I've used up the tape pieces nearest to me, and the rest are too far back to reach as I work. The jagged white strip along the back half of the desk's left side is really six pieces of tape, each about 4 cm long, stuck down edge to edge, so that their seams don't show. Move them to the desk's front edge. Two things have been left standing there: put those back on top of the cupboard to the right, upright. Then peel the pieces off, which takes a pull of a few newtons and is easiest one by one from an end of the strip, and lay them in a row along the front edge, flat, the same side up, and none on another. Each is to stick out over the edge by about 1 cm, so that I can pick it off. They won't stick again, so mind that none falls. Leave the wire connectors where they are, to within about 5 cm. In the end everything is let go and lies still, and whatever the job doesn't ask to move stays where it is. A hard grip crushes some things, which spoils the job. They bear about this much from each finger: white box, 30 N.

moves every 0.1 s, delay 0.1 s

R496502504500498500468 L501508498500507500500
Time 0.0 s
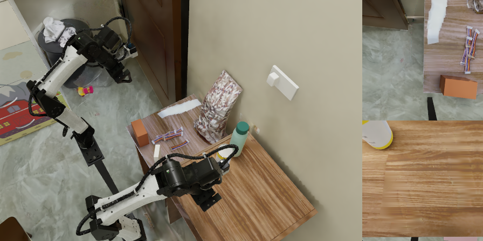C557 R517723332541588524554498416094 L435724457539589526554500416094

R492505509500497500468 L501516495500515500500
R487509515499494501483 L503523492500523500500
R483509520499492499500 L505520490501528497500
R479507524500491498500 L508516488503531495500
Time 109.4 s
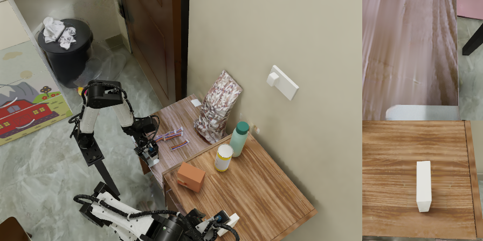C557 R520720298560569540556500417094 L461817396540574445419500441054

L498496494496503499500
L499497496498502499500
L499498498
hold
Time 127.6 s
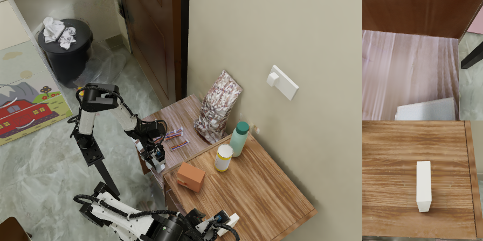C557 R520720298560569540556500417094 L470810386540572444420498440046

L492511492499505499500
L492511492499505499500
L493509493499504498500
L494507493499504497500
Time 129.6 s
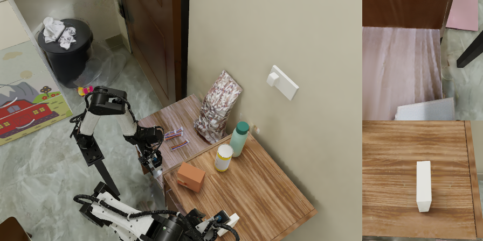C557 R520720298560569540556500417094 L467817382538571441417498445046

L501499500500500500524
L500499500500500500515
L500500500
L501500500
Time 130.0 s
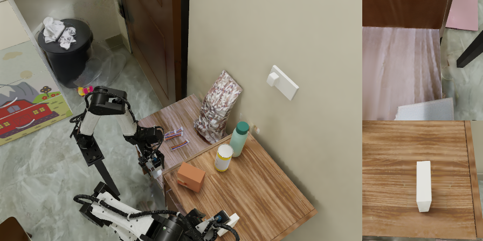C557 R520720298560569540556500417094 L467817382538571441417498445069

L501500500
L501491500
L501483500
L499469503
L498457507501500501500
L491449518503499503500
L484448529504497506500
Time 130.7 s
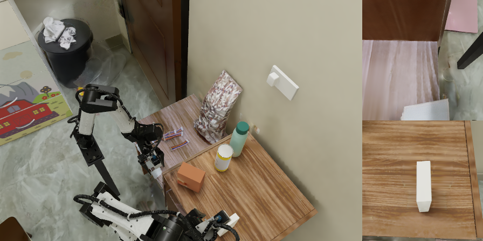C557 R520720298560569540556500417094 L467806383539571441416501446069

L479448539506496508500
L474449542506496510500
L470451541507497511500
L466453540507497512500
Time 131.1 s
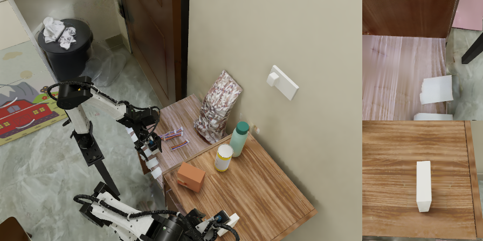C557 R520720298560569540556500417094 L465788396542574447419503441069

L463453540507497513500
L462452540507497513500
L461451541508497513500
L460451540508497513500
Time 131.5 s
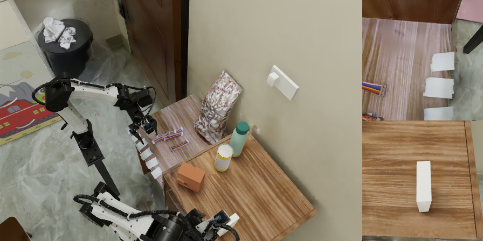C557 R520720298560569540556500417094 L460772409541578453422503438069

L458450539508498514500
L457450537507498514500
L456449536507498514500
L454451534506498514500
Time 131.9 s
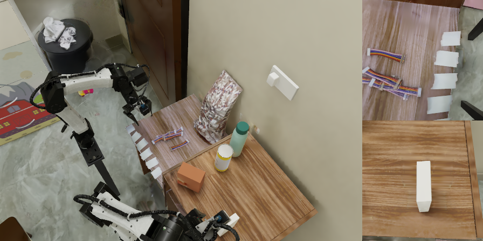C557 R520720298560569540556500417094 L454755424541583462425507434069

L461470520503499514500
L468489506500501514500
L474503496498501514500
L480503496498501511500
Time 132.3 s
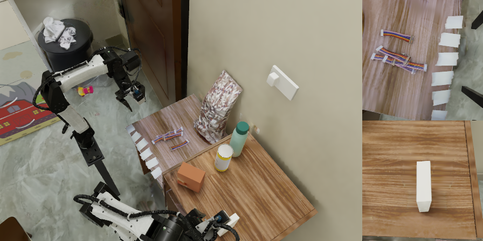C557 R520720298560569540556500417094 L448747430537586465426505433069

L484501498499500509500
L486500499500499508500
L488499499500499506500
L491499499500499504500
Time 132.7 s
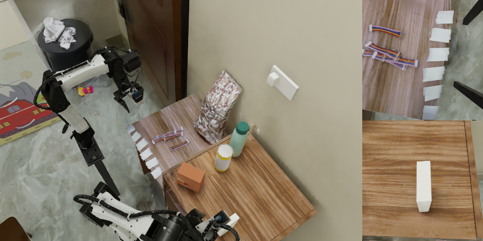C557 R520720298560569540556500417094 L445748429532588465425501434069

L494499499499499503500
L497499499
hold
hold
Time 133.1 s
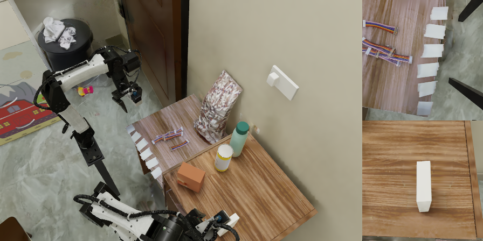C557 R520720298560569540556500417094 L444747429530589464425499434069

hold
hold
hold
hold
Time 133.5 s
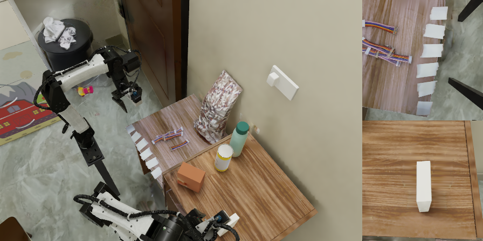C557 R520720298560569540556500417094 L444747428530589464425499434069

hold
hold
hold
hold
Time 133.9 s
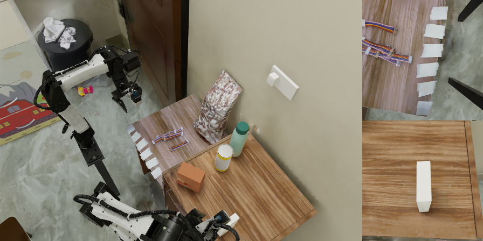C557 R520720298560569540556500417094 L444747429530589464425499434069

hold
hold
hold
hold
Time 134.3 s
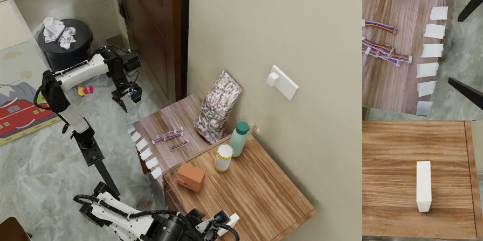C557 R520720298560569540556500417094 L444747429530589464425499434069

done
